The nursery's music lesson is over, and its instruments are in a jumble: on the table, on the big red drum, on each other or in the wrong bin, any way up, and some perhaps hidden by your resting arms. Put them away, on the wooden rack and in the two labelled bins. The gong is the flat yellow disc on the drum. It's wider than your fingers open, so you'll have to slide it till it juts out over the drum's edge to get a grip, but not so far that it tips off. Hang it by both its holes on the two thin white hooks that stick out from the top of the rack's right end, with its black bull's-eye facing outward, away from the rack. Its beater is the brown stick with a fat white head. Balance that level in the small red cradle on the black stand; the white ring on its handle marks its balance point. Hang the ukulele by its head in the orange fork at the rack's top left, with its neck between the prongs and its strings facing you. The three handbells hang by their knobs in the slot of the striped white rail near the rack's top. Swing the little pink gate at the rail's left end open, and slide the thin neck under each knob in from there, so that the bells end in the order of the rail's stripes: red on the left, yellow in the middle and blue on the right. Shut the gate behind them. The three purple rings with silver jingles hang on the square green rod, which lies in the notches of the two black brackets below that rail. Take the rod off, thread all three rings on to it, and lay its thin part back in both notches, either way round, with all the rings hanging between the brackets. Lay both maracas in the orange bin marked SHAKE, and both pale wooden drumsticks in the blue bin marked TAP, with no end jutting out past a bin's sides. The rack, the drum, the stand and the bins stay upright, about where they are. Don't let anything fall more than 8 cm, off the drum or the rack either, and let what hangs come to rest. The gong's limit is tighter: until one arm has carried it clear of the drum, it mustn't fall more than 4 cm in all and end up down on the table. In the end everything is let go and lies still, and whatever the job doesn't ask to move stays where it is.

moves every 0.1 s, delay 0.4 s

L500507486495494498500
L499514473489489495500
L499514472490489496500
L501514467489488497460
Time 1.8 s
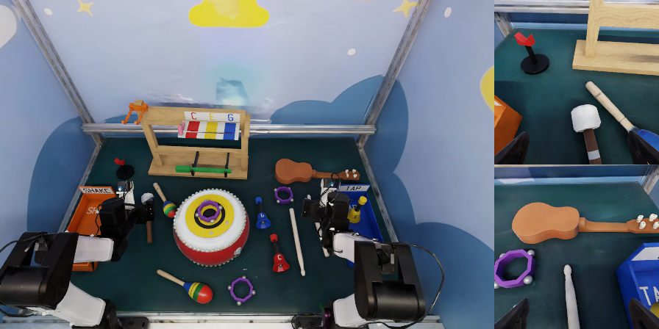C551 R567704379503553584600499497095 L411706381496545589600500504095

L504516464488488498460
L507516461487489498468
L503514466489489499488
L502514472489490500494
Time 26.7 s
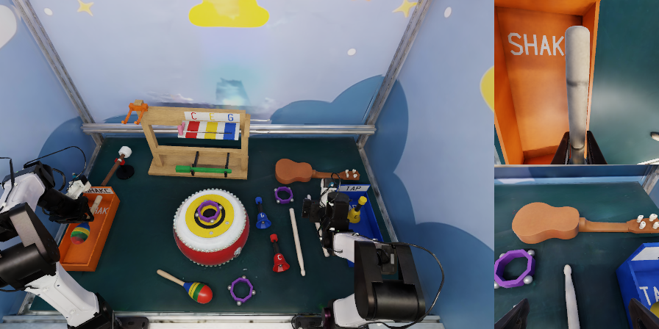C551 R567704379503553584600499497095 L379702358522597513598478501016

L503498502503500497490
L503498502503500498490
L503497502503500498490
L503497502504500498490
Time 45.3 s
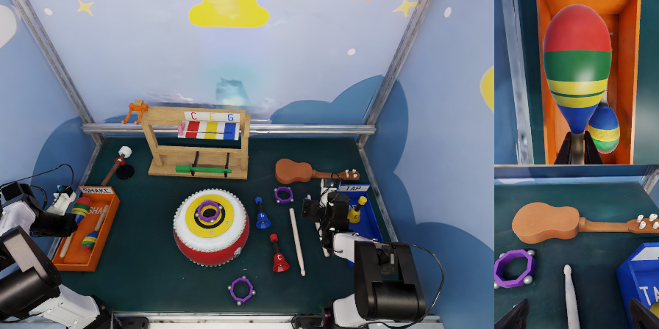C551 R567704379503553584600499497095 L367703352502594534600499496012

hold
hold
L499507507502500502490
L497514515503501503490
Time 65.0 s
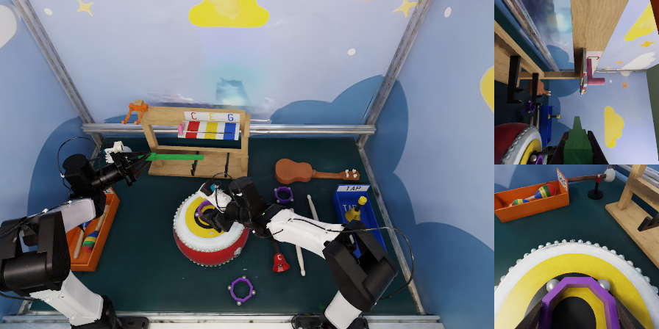C551 R473686359423553536542500591063 L431661392580500561501400499018

R508479511489520517490
R511482513489521517490
R513483515490521518490
R514482517490521519490
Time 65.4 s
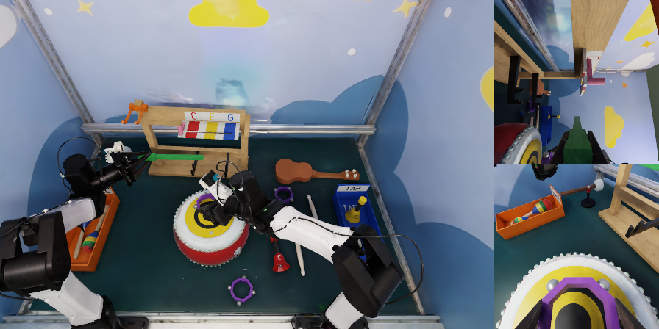C551 R473678361423549541551509586063 L431661392580500561501400499018

R516482518491520519490
R516481518491520520490
R517480519492520520490
R517480519492520521490
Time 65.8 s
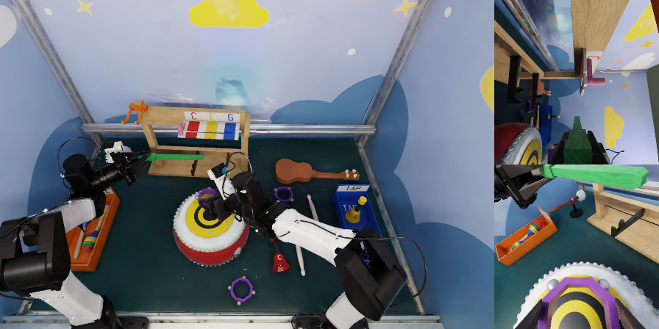C551 R474676363425544549562525574063 L431661392580500561500400499018

R518480519493520522490
R518480520493519522490
R519481520493519523490
R518481520494518523490
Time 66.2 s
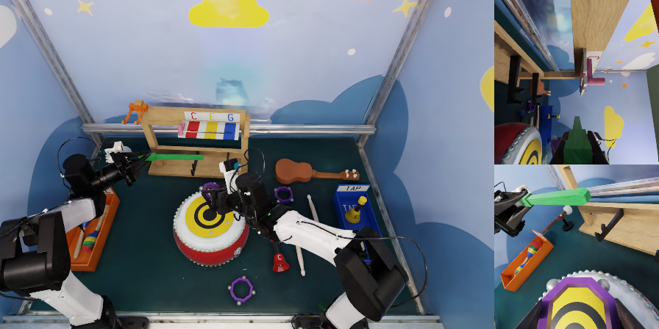C551 R477673368428538559570545556063 L431661392580500561500400499018

R517483519493518524490
R516486520493517524490
R515488521493516524490
R513492522493515524490
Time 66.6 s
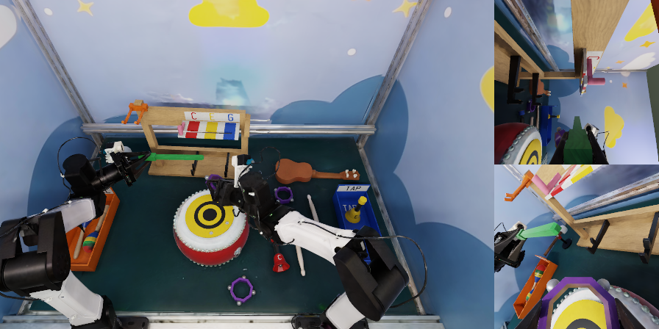C551 R481670374433530568568562539063 L431661392580500561500400499018

R511494522492515524490
R507493521493513525490
R504490522494512526490
R498486521495510527490
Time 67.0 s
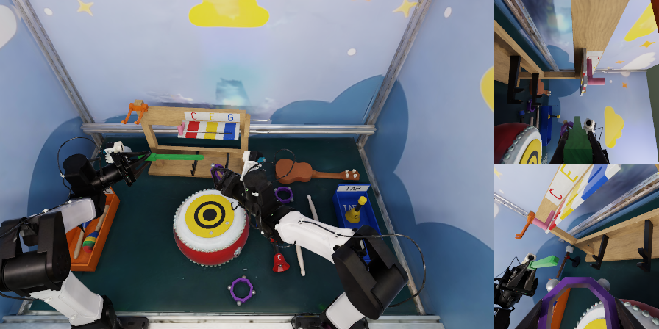C551 R484665379438520576556579525063 L431661392580500561500400499018

R494482521496509528490
R495480515499506522490
R495482513500505519490
R493485509500503517490
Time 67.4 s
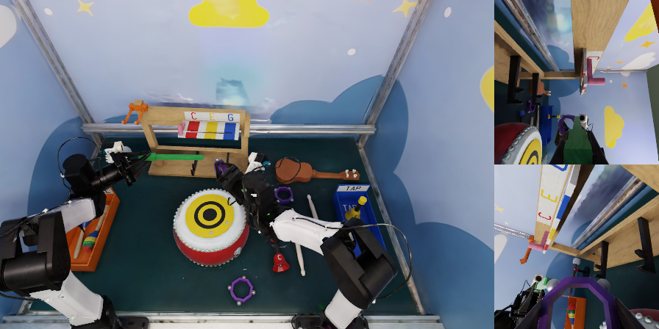C551 R484666384444515581540591511063 L431661392580500561501400499018

R491487509499503516490
R491491507499502514490
R491492506499502514490
R493492505499502512490
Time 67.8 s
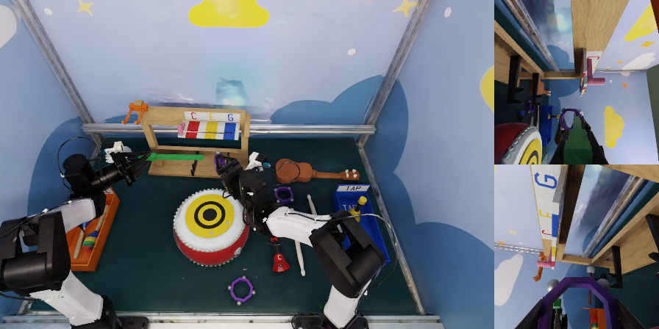C551 R483664389447508584522598505063 L431661392580500561501400499018

R494494504499501510490
R495495503499501508490
R497495503501501506490
R498495503501501504490
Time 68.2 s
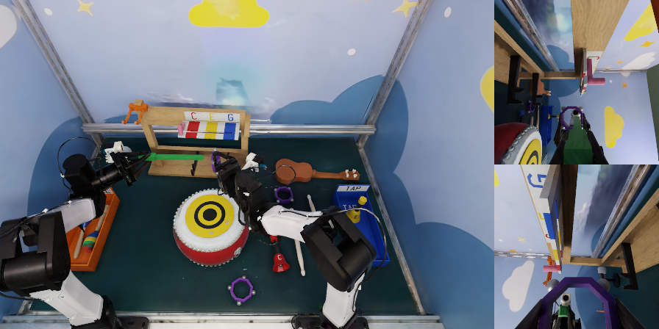C551 R480664391447504585509600501063 L431661392580500561501400499018

R499495502502501503490
R499494502
R499494502
R499496502
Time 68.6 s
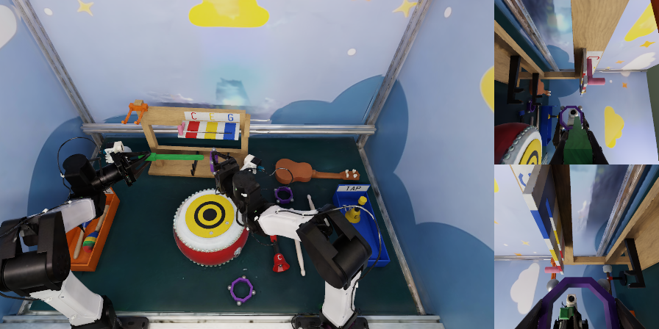C551 R479664391447502585502600499063 L431661392580500561501400499018

R499497502
R500497501
R500498501
hold
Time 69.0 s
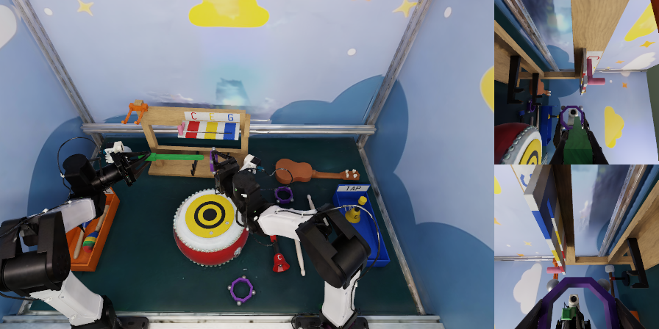C551 R478664391447501585501600499063 L431661392580500561501400499018

hold
hold
hold
hold
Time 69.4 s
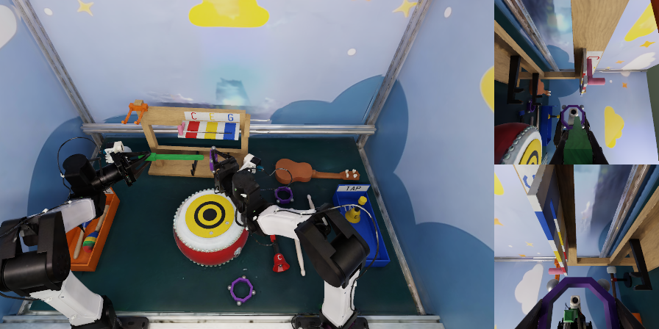C551 R478663392448500585500600500063 L431661392580500561501400499018

R494502501500501499490
R488502501499502500490
R482503501
R481504500
R482505501
R483506501498502498490
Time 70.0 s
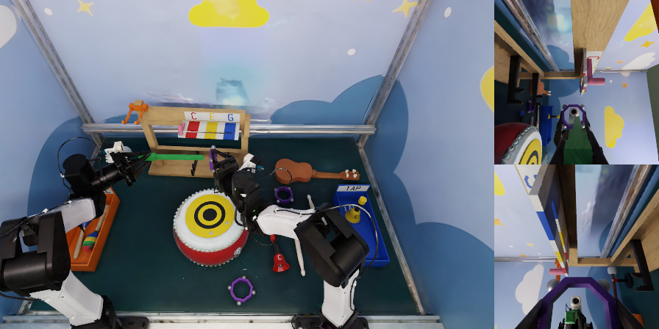C551 R477663392448499586499600501063 L431661392580500561501400499018

R482507501497501498490
R482509500497501497490
R482510501497501497490
R483511501497501497490
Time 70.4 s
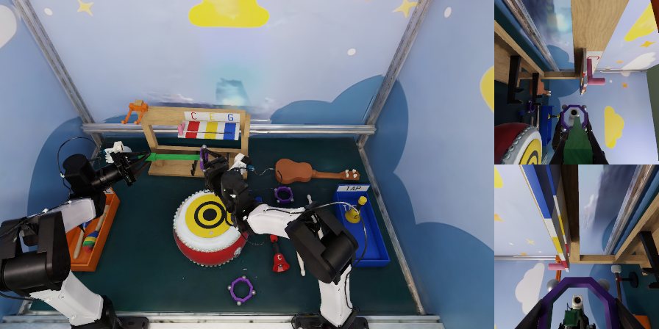C551 R470662392449497586498600502063 L431661392580500561501400499018

R488511501497501497490
R491510501497501497490
R493510501497501497490
R492509501497501497490
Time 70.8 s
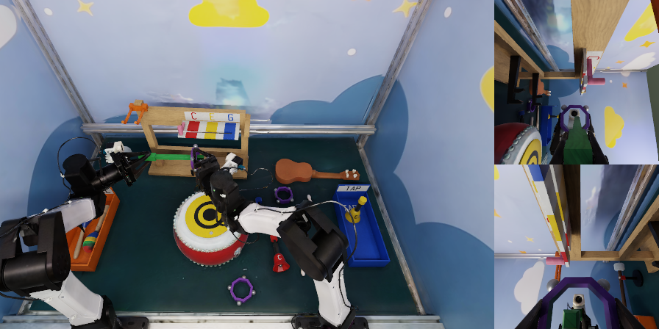C551 R464661392449497586498600502063 L431661392580500561501400499018

R494510500497501497490
R493510500497500497490
R493511500498500498490
R492511500498500498490
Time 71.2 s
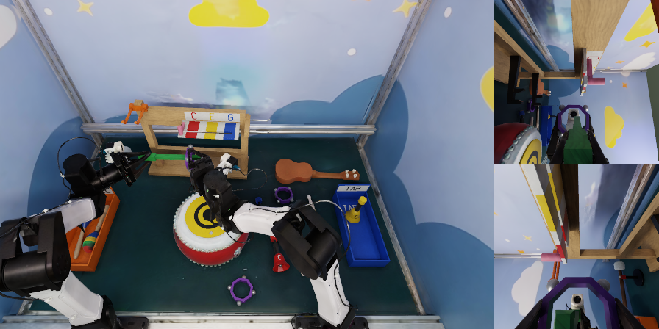C551 R460662392449497586498600502063 L431661392580500561501400499018

R494510500498500498490
R497507500
R499504500
R500504501
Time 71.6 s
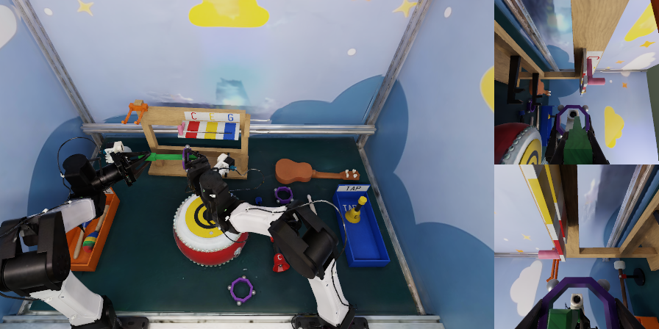C551 R458662392449498586498600502063 L431661392580500561501400499018

R500505501
R500504500
R500505500
R500504500
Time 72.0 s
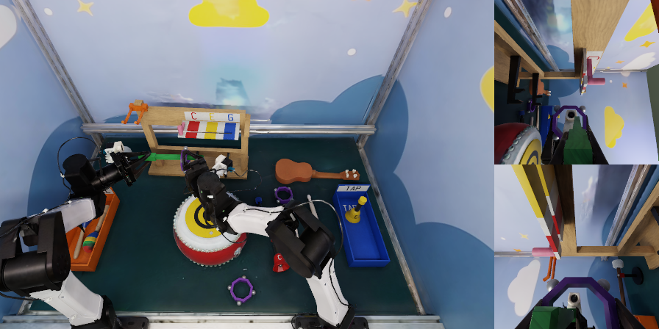C551 R457664392449498586499600501063 L431661392580500561501400499018

R500503500
hold
hold
hold
hold
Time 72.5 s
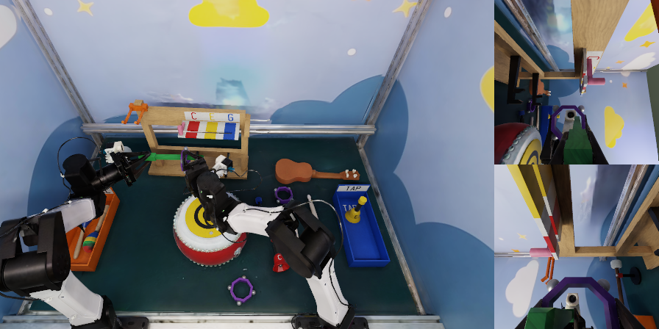C551 R457664392449500586500600500063 L430661392580500561501400499018

R500500500500500500533
R500500500500500500533
R500500500500500500529
hold
hold
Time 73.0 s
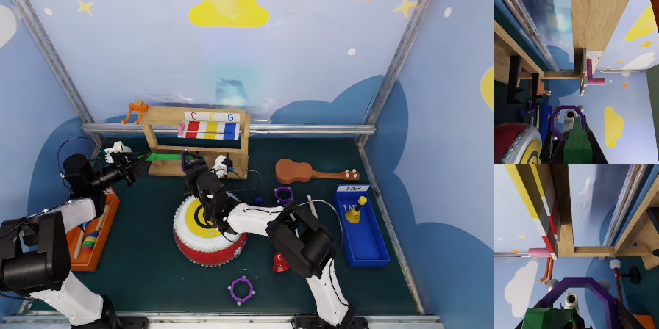C551 R457665392449500586500600500065 L430661392580500561501400499018

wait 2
R505499493
R510498485501501501500
R517500473
R523496464501500500500
R525486465503500497500
R523487469504499492500
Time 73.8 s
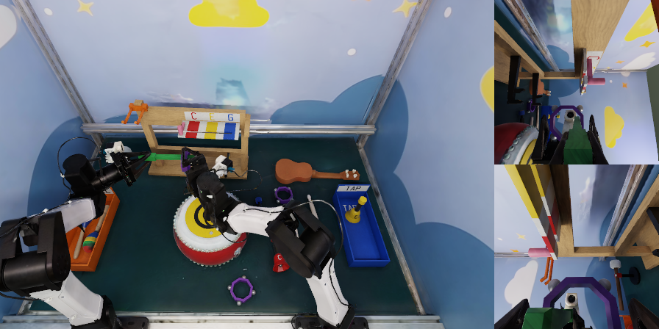C551 R457665392449500586500600500095 L430661392580500561501400499018

R525488481506499485500
R528493488507499478500
R534497494507500474500
R537501497508500471500
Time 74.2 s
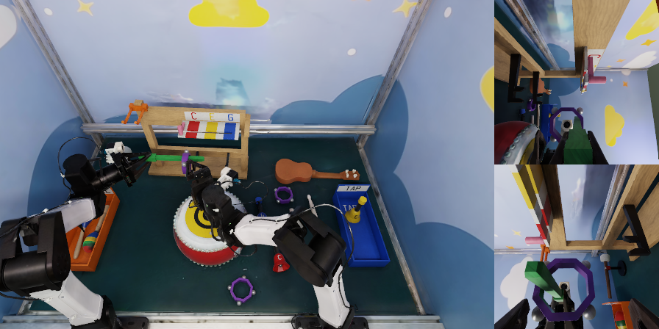C551 R461669383449504586503600498095 L431661391580500560501400499018

R542505500507500470491
R542509500507499470491
R543514500506499470495
R543517500505499470500
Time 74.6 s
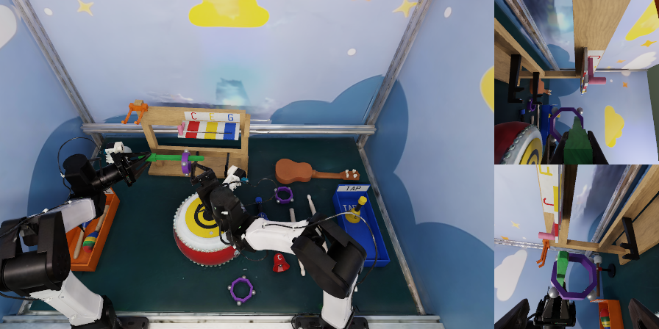C551 R469665378450507586521598504095 L431661392580500560501400500018

R543522500504499471500
R542524499503499473500
R533521498503499478500
R532522497502499480500
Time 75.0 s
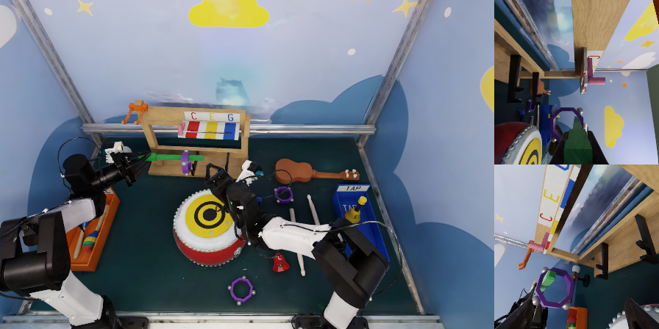C551 R482667380455514588546588509087 L431661392580500560500400499018

R533522498502498480500
R535522498501499481500
R536522499501499481500
R535523498501499482500
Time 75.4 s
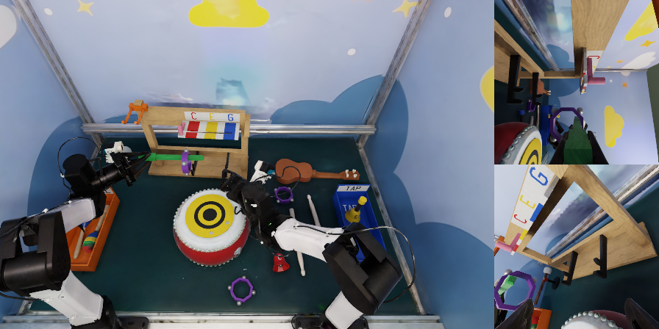C551 R494674382462523589567574510087 L431661392580500560501400499018

R535524497500499482500
R537524497500499482500
R536523498500498482500
R537524498500498482500
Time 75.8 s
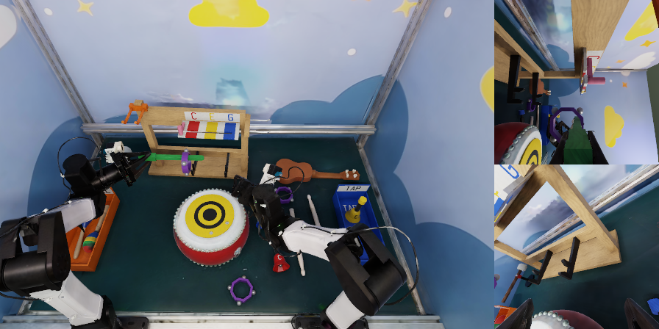C551 R505683383468530590579560508087 L431661392580500560501400499018

R535524498500497482500
R534526498500497482500
R533528499499497482500
R532530499499496481500
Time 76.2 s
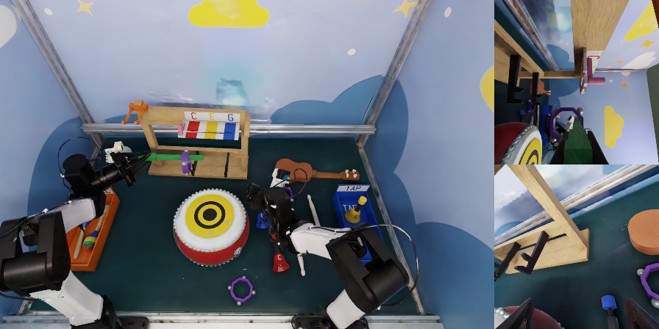C551 R517692384476538589589545505087 L431661392580500560501400499018

R528528499499495482500
R523523498499495484500
R516517498500495488500
R512513498501495489500
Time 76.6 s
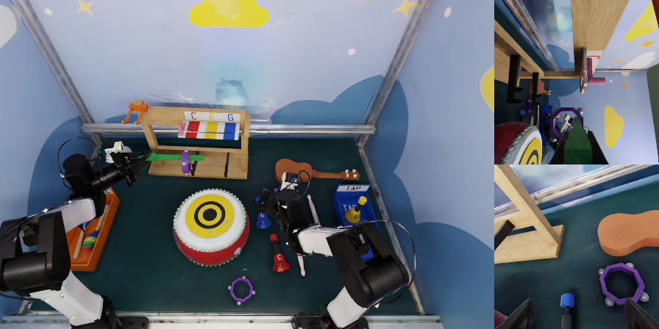C551 R529700384484544589596528503087 L431661392580500560501400499018

R510513498501495491500
R509513498500495491500
R507511498500496493500
R506509497500496494500
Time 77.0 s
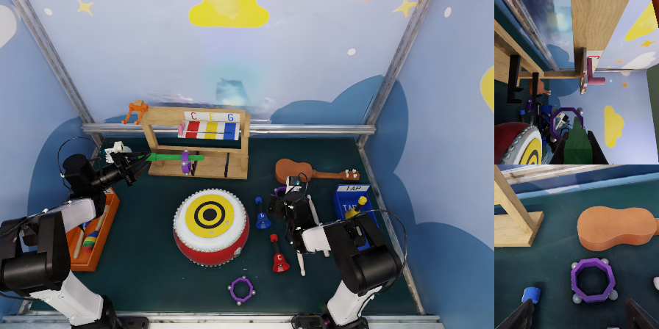C551 R536707385490548587599513505087 L431661392580500560501400499018

R504507497500497496500
R504507497500497497500
R503508497500497497500
R503509498499497497500
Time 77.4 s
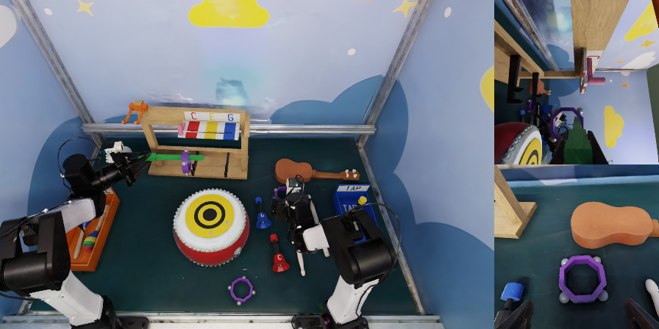C551 R539711386491549586600505507087 L431661392580500560501400499018

R502507497
R502503497
R501500498
R501500498
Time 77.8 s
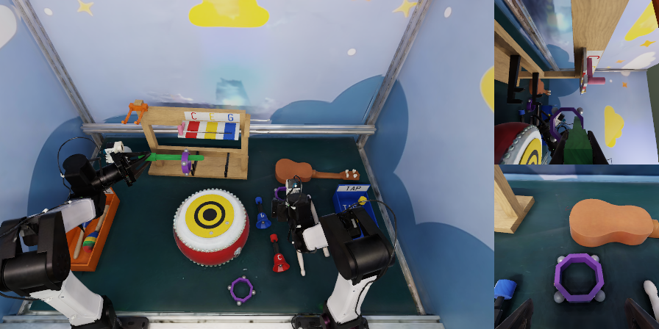C551 R540713386492550586600500509087 L431661392580500560501400499018

R501500497
R501500498
R501500497
R500501497
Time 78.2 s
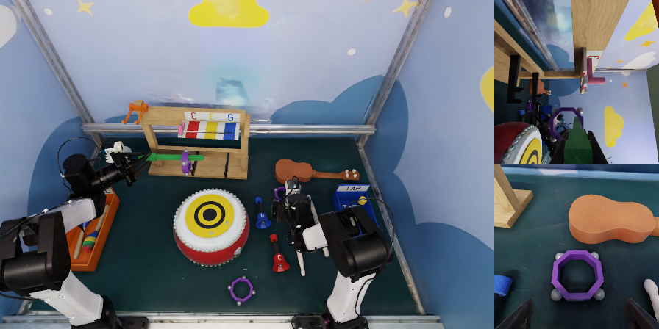C551 R540714386492551585599498510087 L431661392580500560501400499018

R500501497
hold
hold
hold
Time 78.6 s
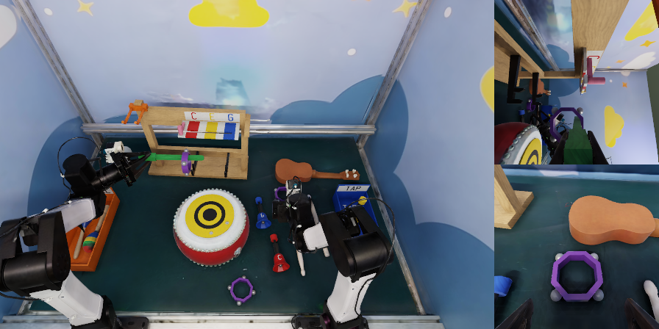C551 R540714386491551586599499511087 L431661392580500560501400499018

hold
R499502508
R498505516501500500500
R497508523
R496508525
R495504522
R496502519
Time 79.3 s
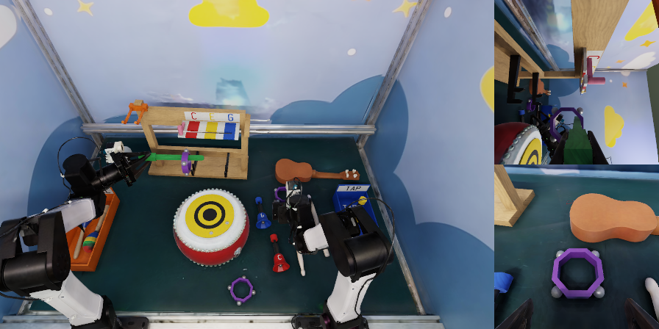C551 R540715386491551585599499511087 L431661392580500560501400499018

R496503516
R497504515
R498502512
R498502511
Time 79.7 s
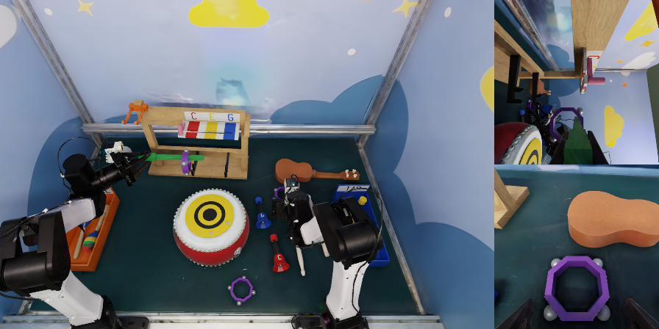C551 R540718391491552585599499511087 L431661392580500560501400499018

R498502512
R498504513
R498504511
R498502509
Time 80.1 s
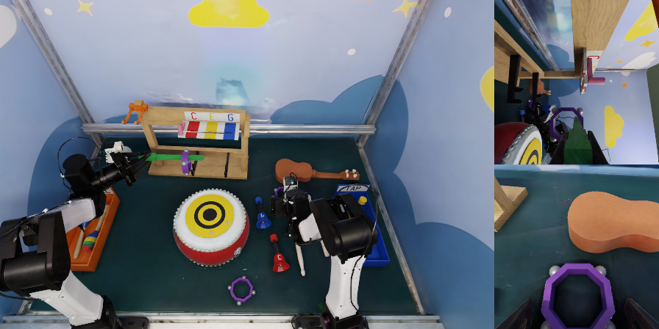C551 R539720394491551585599499511087 L431661392580500560501400499018

R498500507
R498499506
R498499506
R498500506
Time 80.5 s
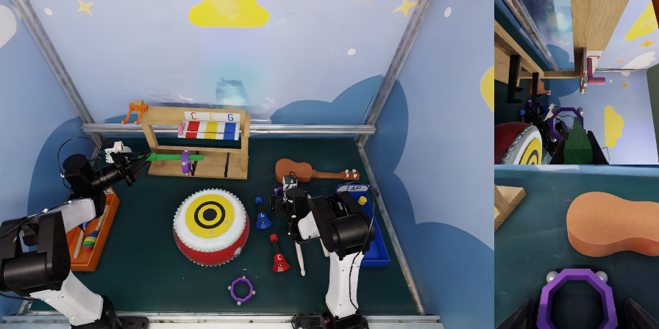C551 R539721396491551585599499511087 L431661392580500560501400499018

R498500505
R499501502
hold
hold
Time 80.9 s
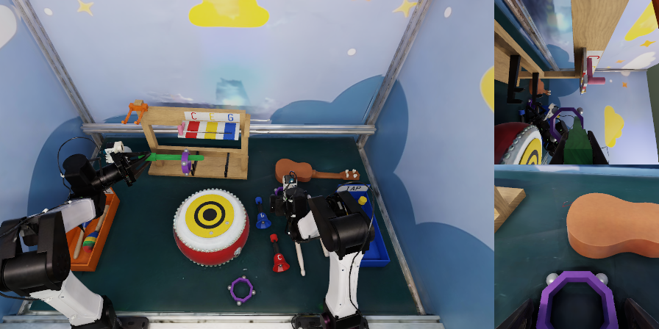C551 R539721396491551586599499511087 L431661392580500560501400499018

hold
R500501500500500500460
R500501500500500500460
R500501500500500500460
R500500500500500500460
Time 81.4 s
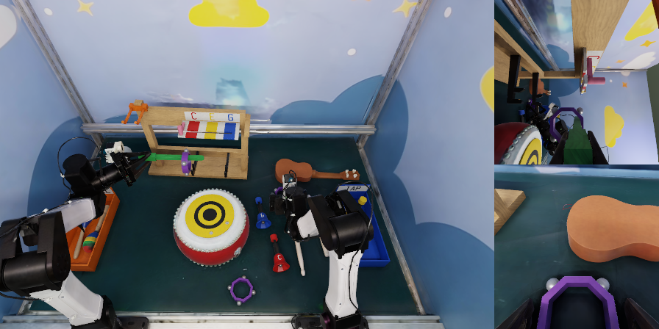C551 R539721397491550586599499511087 L431661392580500560501400499018

R500501500500500500460
R500500500500501500460
R501492498498501500490
R502483496497501500490
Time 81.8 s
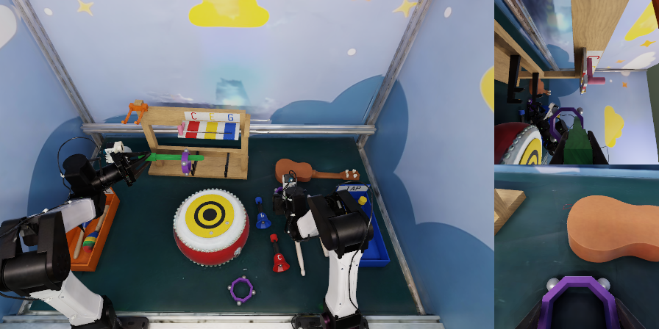C551 R539721397491550586599499511063 L431661392580500560501400499018

R500472497498503504490
R497462499501504508490
R491457502505506516490
R486459502506508522490
R476461499506508526490
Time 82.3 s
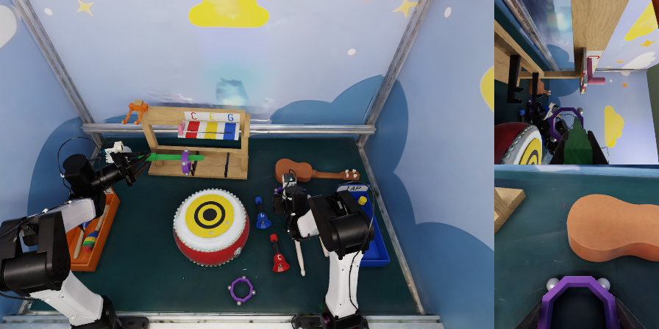C551 R539720397491552585599499511063 L431661392580500560501400499018

R469459498506507529490
R466455499507506530490
R466451501507506531490
R466449501507505532490
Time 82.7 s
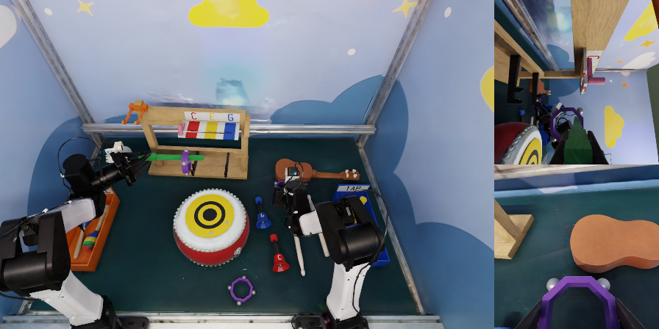C551 R537711398489548587599511507063 L431661392580500560501400499018

R466447501507504532490
R466447500507504532490
R465446499507503533490
R465445498506503533490
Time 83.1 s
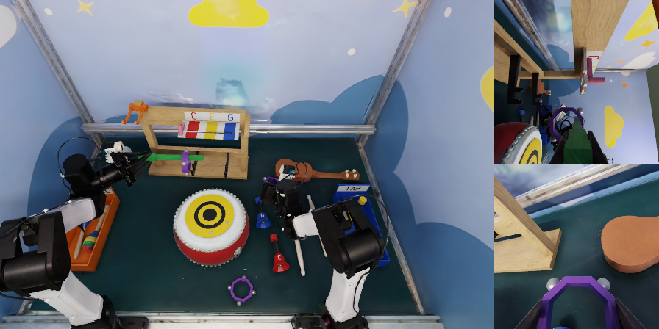C551 R525703396479542588593536504063 L431661392580500560501400499018

R466445498505502533490
R467443498505502533490
R468443497505502533490
R469444495503501533490
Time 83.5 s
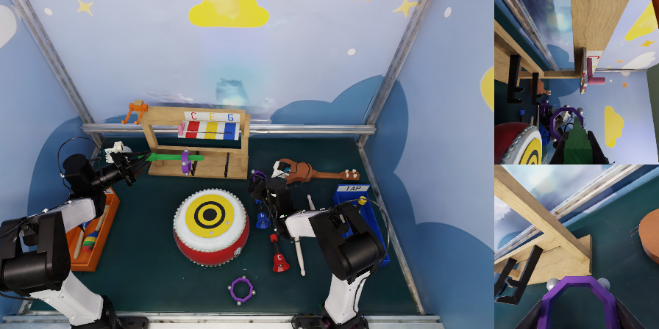C551 R513694396470534589580560504063 L431661392580500560501400499018

R469445494502500533490
R470446494501500534490
R471446494501500534490
R471450493500500533490
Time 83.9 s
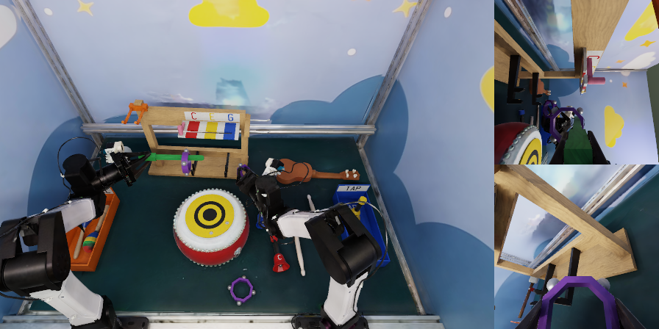C551 R501685395461524589561579505063 L431661392580500560501400499018

R472455494499500532490
R478466496498500527490
R485476498497501521490
R491485499497501516490
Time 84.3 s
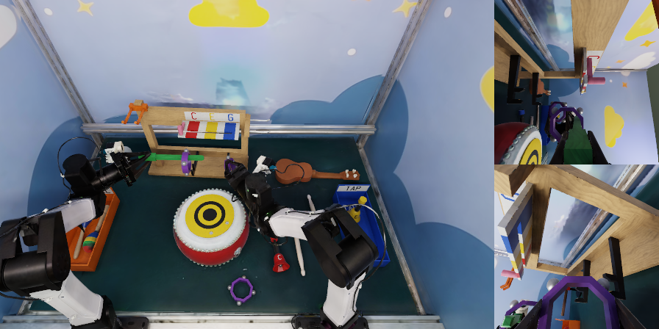C551 R490674393454513588536593505063 L431661392580500560501400499018

R493488499498502513490
R493487499499501511490
R492488499499501510490
R492487499500501509490
